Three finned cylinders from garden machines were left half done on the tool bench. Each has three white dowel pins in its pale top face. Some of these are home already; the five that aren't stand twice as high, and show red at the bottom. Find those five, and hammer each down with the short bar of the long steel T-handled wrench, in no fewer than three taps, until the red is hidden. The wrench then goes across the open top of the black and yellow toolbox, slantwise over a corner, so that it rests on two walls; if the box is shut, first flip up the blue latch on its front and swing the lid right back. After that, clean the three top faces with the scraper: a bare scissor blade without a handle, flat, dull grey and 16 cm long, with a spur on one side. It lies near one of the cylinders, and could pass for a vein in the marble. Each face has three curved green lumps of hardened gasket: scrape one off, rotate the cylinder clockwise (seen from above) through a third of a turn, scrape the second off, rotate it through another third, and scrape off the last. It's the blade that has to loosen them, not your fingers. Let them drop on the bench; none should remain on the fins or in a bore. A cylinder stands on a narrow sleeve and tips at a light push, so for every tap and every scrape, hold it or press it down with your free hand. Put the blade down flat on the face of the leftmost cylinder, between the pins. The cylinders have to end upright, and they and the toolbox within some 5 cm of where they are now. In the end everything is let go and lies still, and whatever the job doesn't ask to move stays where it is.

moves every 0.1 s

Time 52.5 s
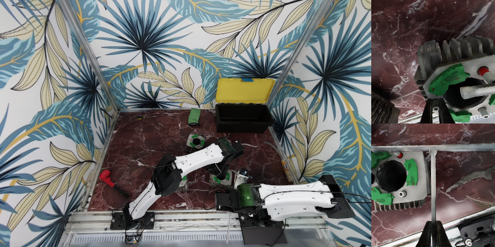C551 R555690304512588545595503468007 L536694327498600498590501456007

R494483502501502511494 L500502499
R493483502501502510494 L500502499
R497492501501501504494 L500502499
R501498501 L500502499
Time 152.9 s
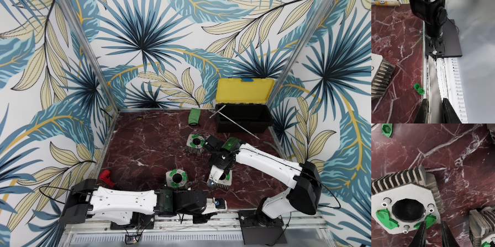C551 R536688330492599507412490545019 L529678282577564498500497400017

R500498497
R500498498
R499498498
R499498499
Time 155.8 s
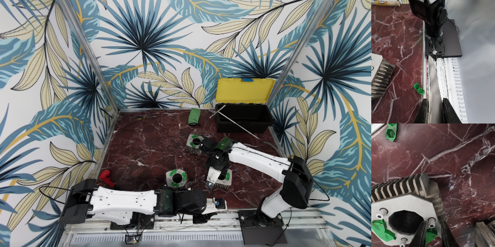C551 R535693329497600501410497544019 L529678282577564498500497400017

R502502500
R502502500
R501502500
R501501499
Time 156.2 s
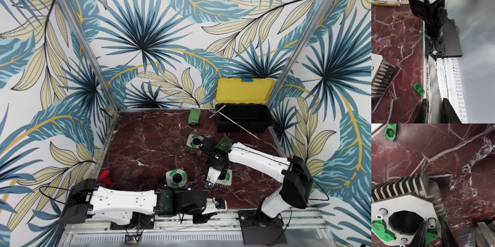C551 R535693329498600501411498545019 L529678282577564498500497400017

hold
hold
hold
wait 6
R500500500499500501480
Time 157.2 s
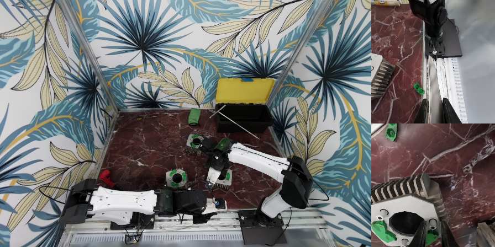C551 R535694329499600501411499545013 L529678282577564498500497400017

R500500500500499501481
R499500500500499501493
R499500500500500501493
R499500500500500501493
R500499503500507501493
R500499506500514501493
R500499508500520501493
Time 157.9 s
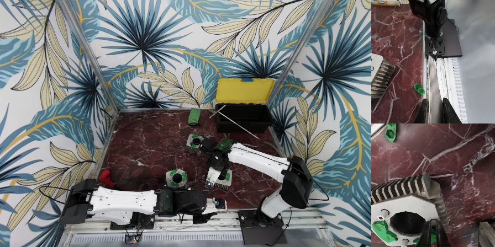C551 R535694329499600501413499549007 L529678282577564498500497400017

R500499509500524501493
R501499511500527501493
R502499512500530500493
R502499512500531500493
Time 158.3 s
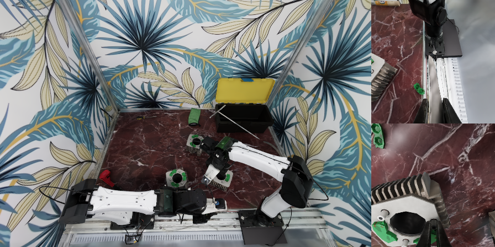C551 R536694331499600502423498564007 L529678282577564498500497400017

R502499512500532500493
R503499512500532500494
R504499512500532500493
R505499511500532500494
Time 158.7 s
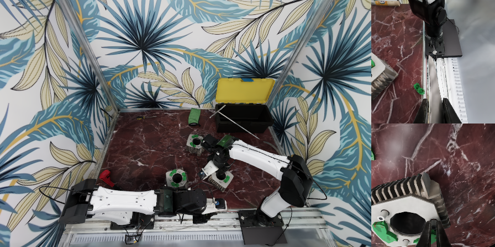C551 R538694333499600502446498584007 L529678282577564498500497400017

R506499511500533500493
R506500510500532500493
R507500509500532500493
R507500508500532500493
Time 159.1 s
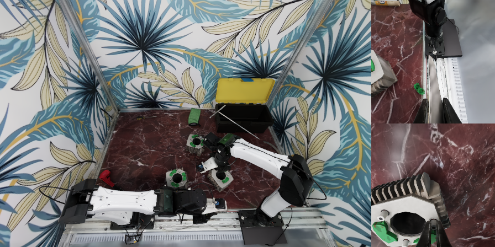C551 R540694334500600502471498596007 L529678282577564498500497400017

R508500508500532499493
R509500507500532499493
R509500506500532499493
R510500506500533499493
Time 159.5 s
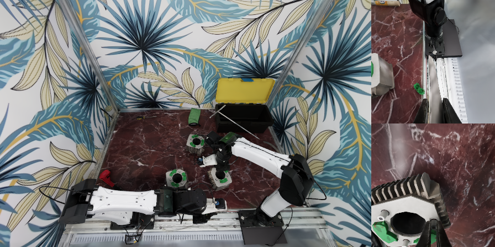C551 R542694335500600502498498600007 L529678282577564498500497400017

R511501505500533499493
R512501504500532499493
R513501503500532499493
R513501501500532499493
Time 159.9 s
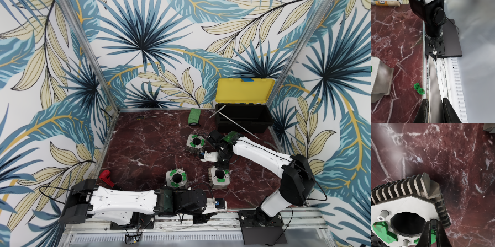C551 R544694336500600502526498597007 L529678282577564498500497400017

R513501500500532499493
R513501499499532498494
R513501498499532498494
R513501498499532498493
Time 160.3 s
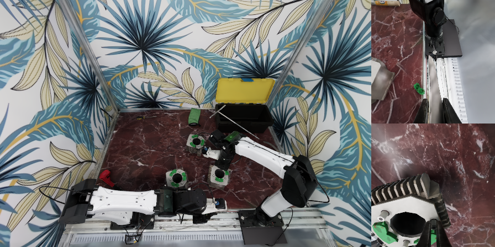C551 R546694336500600502551498586007 L529678282577564498500497400017

R514501497499532498494
R514501496499533498493
R514501495499533498494
R513501495498532498493
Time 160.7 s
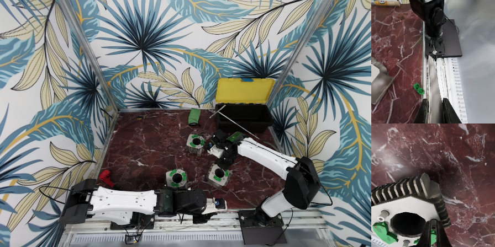C551 R548694336501600502573498569007 L529678282577564498500497400017

R512501494498530498493
R510500495498525498493 L500500514500496501490
R509500496499521498493 L500500528500492502490
R508500497499512498493 L499502540500488503490
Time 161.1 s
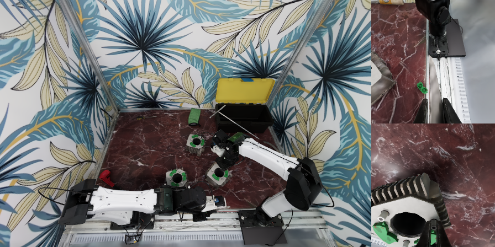C551 R549694335501600502584498554007 L528678284577564500503497400017

R506500498499506498493 L498503547499486503490
R506500498499503498493 L500501535500490502490
R506500498499503498514 L499501535499490502490
R506499498499503498513 L498501537499490502490
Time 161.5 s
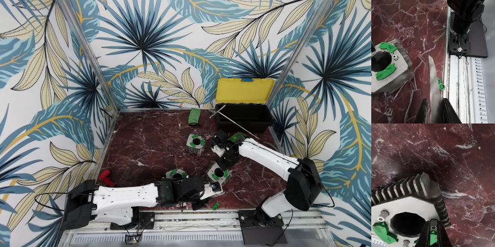C551 R549694334501600501586498551014 L526680298574567511518497402017

R506499498499502498511 L499500532499491502490
R504498501 L497502533500491502490
R502498503 L497502530499492502490
R500498503 L496503531499491502490
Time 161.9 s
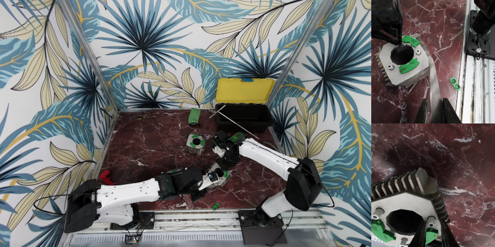C551 R551694334503600499587498550019 L524682308570569519529497404017

R499498503 L498501523500494501490
R499498502 L499500518500495501490
R499498502 L500500517500496501490
R499498502 L499501519500495501490
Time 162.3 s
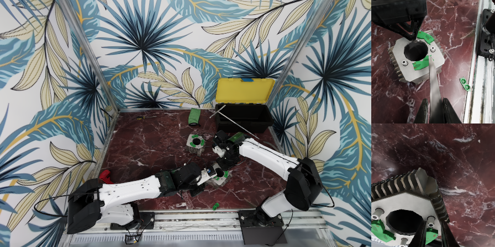C551 R551694334503600499587498550019 L522684313568570522534497406017

R499498502 L499500517500496501490
R499498502 L500499515500496500490
R499498502 L500498514500497500490
R499498502 L501499514500497500490
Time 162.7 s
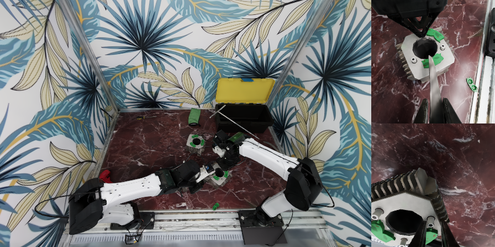C551 R551694334503600500587498550019 L521685317566571524538497407017

R499498502 L501499514500497500490
R499498502 L502499512
L503497509
L504496507
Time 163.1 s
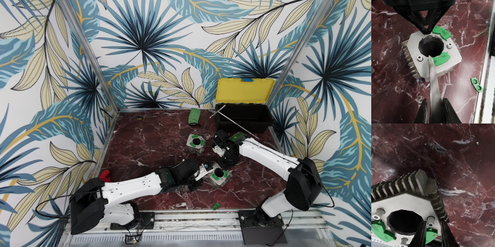C551 R551694334503600500587498550019 L520686319565572526539497408017

L505496506
L505496506
L505496506
L504495505
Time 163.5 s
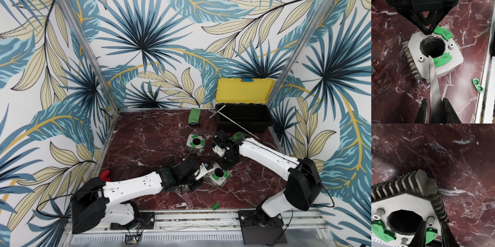C551 R551694334502600500587498550019 L520686320565572526540497408017

L504495503
L503496501
L502498500
hold
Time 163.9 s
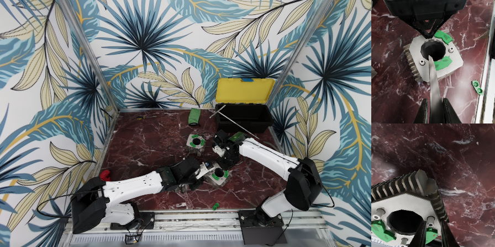C551 R551694334502600500587498550019 L521685320566571526540497408017

hold
R496503502499500500500 L496500502500498500490
R493507504498499499500 L492500503500497499490
R493507504 L492505503499497501490
R496508502497499498500 L493509502499498502490
R498507500 L494512499498499503490
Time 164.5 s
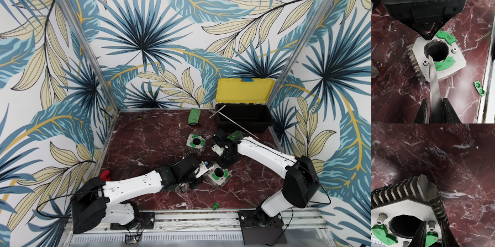C551 R549694336503600500587498550019 L521684321565571527541497409017

R499506499 L494513499498499503490
R499506499 L494516499497499504490
R499506498 L495518498497499504490
R499506498 L495519498497499505490
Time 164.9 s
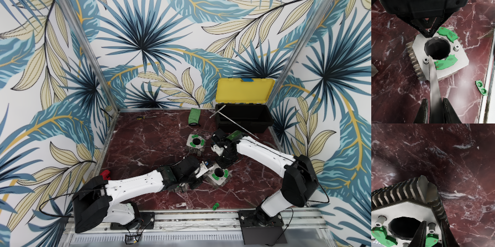C551 R549695336503600499587498550019 L521687322564572526541497409017

R499504499 L495516497497499504490
R499502499 L494512497498499503490
R499502499 L494509497
R499502499 L494508497
R499502499 L494508497
R499502499 L494508497
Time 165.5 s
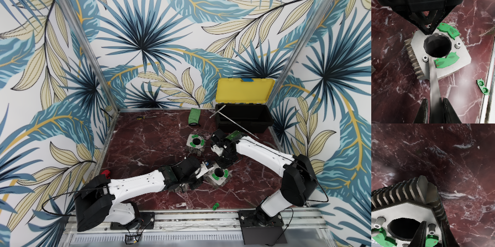C551 R549695336504600499587497550019 L520689321563574526541496409017

R499502499 L495508497
L496505498
L498502500
hold
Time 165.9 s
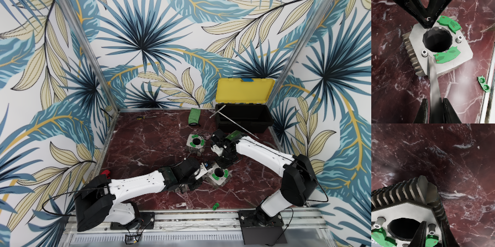C551 R549695336504600499586497550019 L519690321562575525542496409017

hold
hold
R500502499500500500480
R500502499500500500480
R502502500500501499493
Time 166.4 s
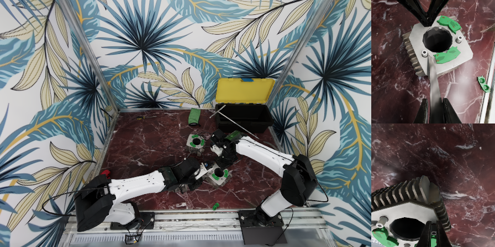C551 R549695336503600499586498551007 L519690321562575525542496409017

R502502500500501500494
R502502500500501500494
R502502500 L502500495500502500490
R502502499 L504499491500503500490
R503502499 L506499486500505500490
R503502498 L508499481500506500490
R503502498 L510499477500508500490
R503502498 L513499469499511499490
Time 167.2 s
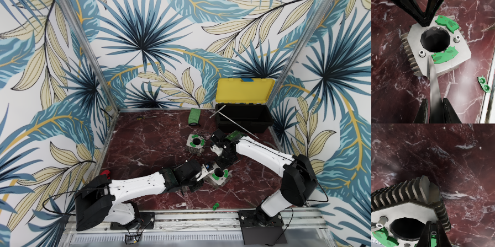C551 R549695336503600499586498551007 L520690319560575527542499409017

R503502498 L516499462497514499490
R503502498 L518498455496517498490
R503502498 L512486467499513495490
R503502498 L508473475502510492490
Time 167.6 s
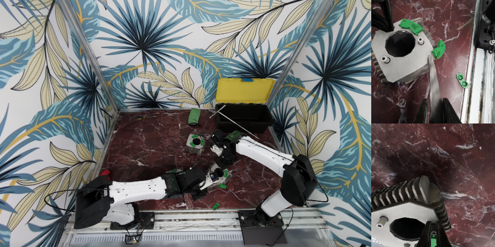C551 R549695336503600499586498551007 L525689308565574517529497404017

R503502498 L507472469502511491490
R503502498 L508478460501514493490
R502502498 L508488453501516496490
R503502498 L505496465500512499490
